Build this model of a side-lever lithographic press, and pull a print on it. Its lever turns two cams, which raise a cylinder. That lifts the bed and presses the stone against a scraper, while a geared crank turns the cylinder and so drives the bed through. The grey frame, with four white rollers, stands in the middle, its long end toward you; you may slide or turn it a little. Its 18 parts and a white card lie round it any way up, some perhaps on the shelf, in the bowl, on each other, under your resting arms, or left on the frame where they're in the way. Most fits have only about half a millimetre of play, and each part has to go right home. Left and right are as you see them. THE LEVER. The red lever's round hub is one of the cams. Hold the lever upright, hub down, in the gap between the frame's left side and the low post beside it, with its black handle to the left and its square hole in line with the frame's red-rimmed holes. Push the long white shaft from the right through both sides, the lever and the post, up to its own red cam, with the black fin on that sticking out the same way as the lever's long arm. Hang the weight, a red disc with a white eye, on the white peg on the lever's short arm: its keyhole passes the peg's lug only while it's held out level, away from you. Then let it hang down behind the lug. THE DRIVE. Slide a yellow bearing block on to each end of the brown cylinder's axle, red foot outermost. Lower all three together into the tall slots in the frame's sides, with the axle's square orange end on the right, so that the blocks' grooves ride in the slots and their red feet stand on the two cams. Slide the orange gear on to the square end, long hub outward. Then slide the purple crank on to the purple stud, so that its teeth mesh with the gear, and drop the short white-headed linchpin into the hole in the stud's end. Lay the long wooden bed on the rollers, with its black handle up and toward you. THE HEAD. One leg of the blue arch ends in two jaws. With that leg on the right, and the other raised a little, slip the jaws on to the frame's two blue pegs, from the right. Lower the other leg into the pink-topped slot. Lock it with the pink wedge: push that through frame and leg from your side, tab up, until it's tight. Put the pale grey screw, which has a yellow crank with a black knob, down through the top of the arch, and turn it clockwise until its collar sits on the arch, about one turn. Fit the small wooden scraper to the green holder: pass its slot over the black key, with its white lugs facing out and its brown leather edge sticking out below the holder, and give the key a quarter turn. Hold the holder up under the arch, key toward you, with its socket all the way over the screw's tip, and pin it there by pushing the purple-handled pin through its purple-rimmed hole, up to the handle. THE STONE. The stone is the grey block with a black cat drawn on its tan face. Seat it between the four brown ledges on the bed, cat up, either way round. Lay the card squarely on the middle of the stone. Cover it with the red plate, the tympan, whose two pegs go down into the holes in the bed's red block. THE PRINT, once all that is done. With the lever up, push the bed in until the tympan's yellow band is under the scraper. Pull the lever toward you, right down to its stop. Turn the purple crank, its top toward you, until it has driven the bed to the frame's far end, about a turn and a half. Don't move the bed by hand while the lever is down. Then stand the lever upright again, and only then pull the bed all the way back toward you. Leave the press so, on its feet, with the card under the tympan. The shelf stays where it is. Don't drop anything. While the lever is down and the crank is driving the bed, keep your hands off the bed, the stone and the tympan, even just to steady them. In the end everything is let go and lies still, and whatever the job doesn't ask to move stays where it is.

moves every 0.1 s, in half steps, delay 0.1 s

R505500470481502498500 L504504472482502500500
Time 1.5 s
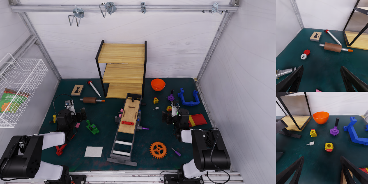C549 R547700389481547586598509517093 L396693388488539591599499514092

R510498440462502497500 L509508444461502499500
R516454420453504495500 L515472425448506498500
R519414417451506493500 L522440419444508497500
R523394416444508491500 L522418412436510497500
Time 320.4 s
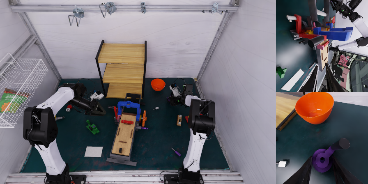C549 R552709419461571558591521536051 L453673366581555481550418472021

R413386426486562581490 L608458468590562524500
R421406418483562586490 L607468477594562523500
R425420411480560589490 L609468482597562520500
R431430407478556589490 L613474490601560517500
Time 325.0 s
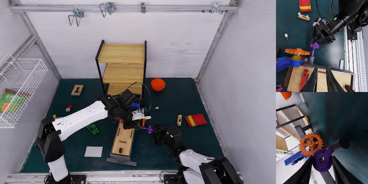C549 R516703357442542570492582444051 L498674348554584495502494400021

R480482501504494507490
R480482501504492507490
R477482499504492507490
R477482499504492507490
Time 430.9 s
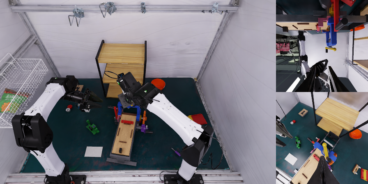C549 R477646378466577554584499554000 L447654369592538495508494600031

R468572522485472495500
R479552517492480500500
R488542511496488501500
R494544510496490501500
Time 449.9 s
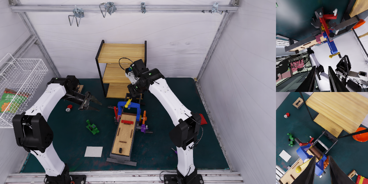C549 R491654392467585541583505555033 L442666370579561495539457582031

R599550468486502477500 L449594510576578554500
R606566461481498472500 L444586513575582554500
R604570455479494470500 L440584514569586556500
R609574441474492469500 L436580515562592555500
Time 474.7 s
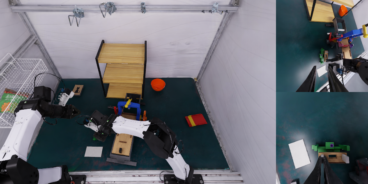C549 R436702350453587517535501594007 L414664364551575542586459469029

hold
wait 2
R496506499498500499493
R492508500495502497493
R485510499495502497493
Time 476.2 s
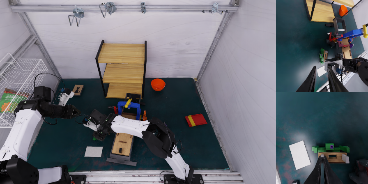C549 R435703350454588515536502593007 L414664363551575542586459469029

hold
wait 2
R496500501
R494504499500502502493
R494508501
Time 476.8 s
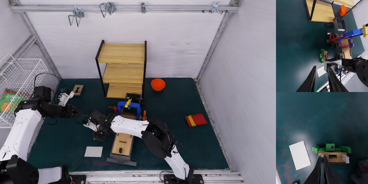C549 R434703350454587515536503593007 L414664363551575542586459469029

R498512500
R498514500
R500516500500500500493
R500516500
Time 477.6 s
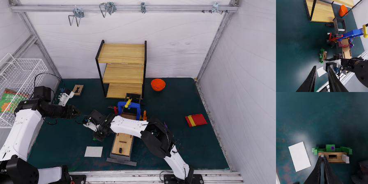C549 R434703350454587515537503593007 L414664363551575542586459469029

R502510500
R502510500
R503512497
R503510497
R505510497
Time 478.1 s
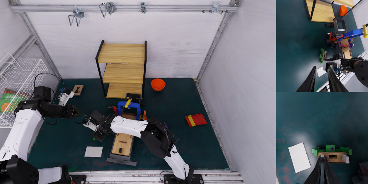C549 R433704351452586516537503593008 L414664363551575542586459469029

R507510496
R507510496
R509510496
R509510496
R509510496
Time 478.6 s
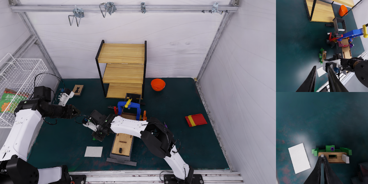C549 R433704351452586516537503593008 L414664363551575542586459469029

R509510496
R509510496499500494493
R509510496499500494493
R512504497499498496493
R512498497499496496493
R512498497
R509496496
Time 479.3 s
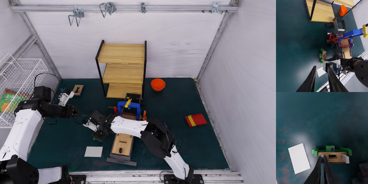C549 R433704351452586516536503593008 L414664363551575542586459469029

R509496496
R509496496
R507496494
R507496494
R507496494
R507496494
R507496494
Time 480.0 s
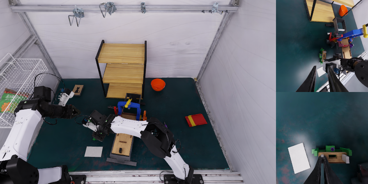C549 R433704350452586516535502594008 L414664363551575542586459469029

R505496497
R501496498
R500496500
R498496500
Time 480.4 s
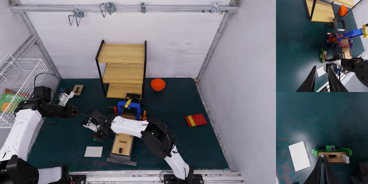C549 R434704350453587515534503594008 L414664363551575542586459469029

R499496502
R497496503
R497496503
R497496503
R497496503
R497496503
R497496503
R496492501
R496488501
R502490500501500504493
R505492497
R505492497
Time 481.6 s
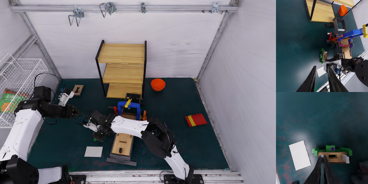C549 R435704349454588514534503594007 L414664363551575542586459469029

R500492500
R495492503
R495492503
R495492503
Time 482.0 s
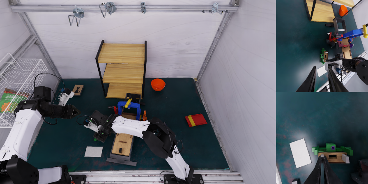C549 R436704349454588514534504594007 L414664363551575542586459469029

R495492503
R493492504
R493492504
R493494504
R493494504
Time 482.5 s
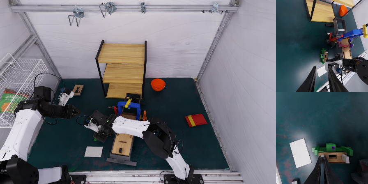C549 R436704349453587514534503594007 L414664363551575542586459469029

R495494503
R497494503
R497494503
R497494503
R497494503
R497494503
R497494503
R497494503
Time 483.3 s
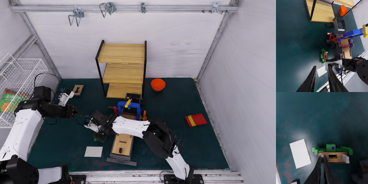C549 R436704349453587514534504594007 L414664363551575542586459469029

R497494503
R497494503
R497494503
R496500501
R496506499500504500493
R495504497
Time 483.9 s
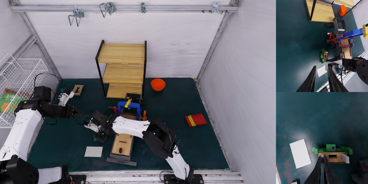C549 R436704349453587514535504594007 L414664363551575542586459469029

R496504499
R497504503
R497504503
R497504503
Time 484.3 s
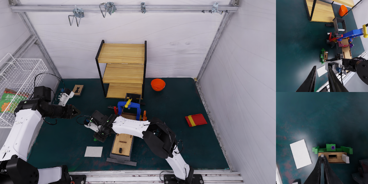C549 R436704349453587514536505593008 L414664363551575542586459469029

R497504503
R497504503
R496504501
R496504501
R496504501
R496504501
R496504499
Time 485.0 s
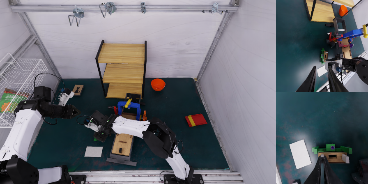C549 R436703349453587514537504593008 L414664363551575542586459469029

R498504499
R498504499
R500504500
R500506500
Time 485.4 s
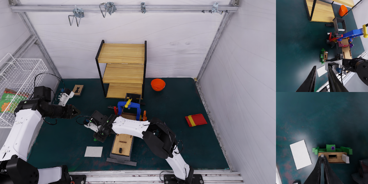C549 R435703349453587515536504593008 L414664363551575542586459469029

R500504500
hold
R500496502
R501486504500498500493
R504488501502498501493
R508492498
R510492498
R510492498
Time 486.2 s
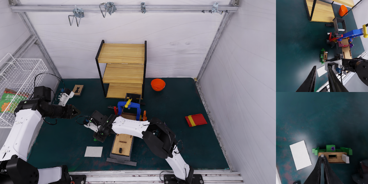C549 R435703349452587515536504593008 L414664363551575542586459469029

R510492498
R512492497
R511492495
R511492495
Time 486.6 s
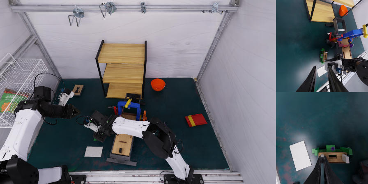C549 R435703349452586515536504593008 L414664363551575542586459469029

R509492496
R508492498
R506492499
R506492499
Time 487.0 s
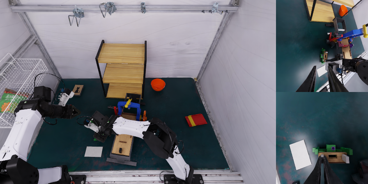C549 R436704349452587515536503593008 L414664363551575542586459469029

R502492500
R499490502
R495490503
R495492503
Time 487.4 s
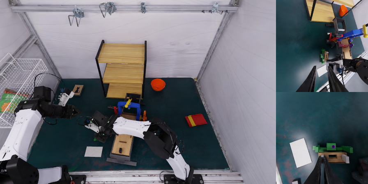C549 R437703348453587515536504593008 L414664363551575542586459469029

R495494503
R495494503
R495494503
R495494503
R495494503
R493496504502502501493
R491496506502506501493
R491496506500506502493
R491496506
R495500503
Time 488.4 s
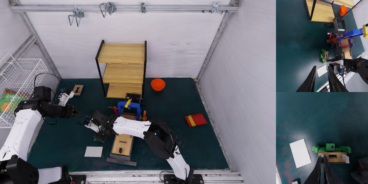C549 R436702349453587516536503593008 L414664363551575542586459469029

R496504501
R496506501
R496506501
R496506501
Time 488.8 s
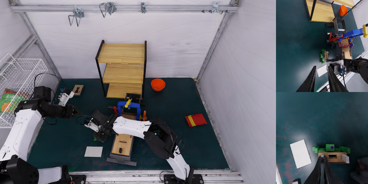C549 R436702349452586516537503593008 L414664363551575542586459469029

R498506500
R498508499
R500508498
R500508498
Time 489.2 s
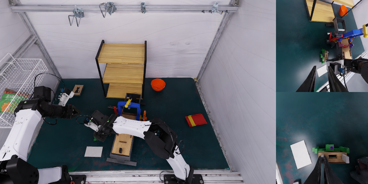C549 R436701349452586517538503592008 L414664363551575542586459469029

R500510498
R500510498
R501512498499500496493
R501516496496500493493
R501516498496500493493
R505516497496500493493
R511516493496500493493
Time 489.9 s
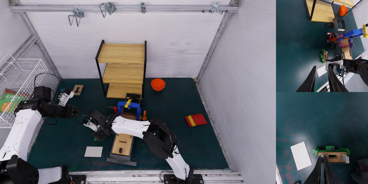C549 R435702350453586517538503592008 L414664363551575542586459469029

R511514493496500493493
R509514494497500495493
R509512496497500495493
R507512496
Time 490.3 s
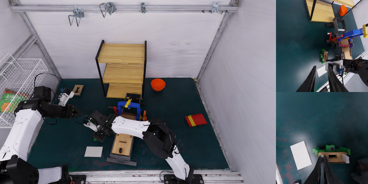C549 R435702349453587516538503592008 L414664363551575542586459469029

R507510496
R504508499
R502504500
hold
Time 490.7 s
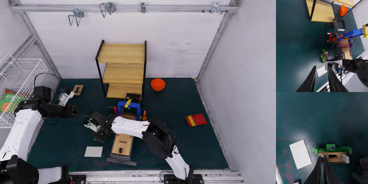C549 R436703349455588515538503592008 L414664363551575542586459469029

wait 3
R502506500
R502512500500500498493
R502512500
R502512500
R502508500
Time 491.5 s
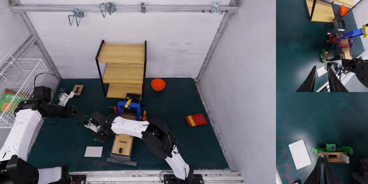C549 R436704349456588515538504592008 L414664363551575542586459469029

R502504500
hold
R502504500
hold
hold
R502504500
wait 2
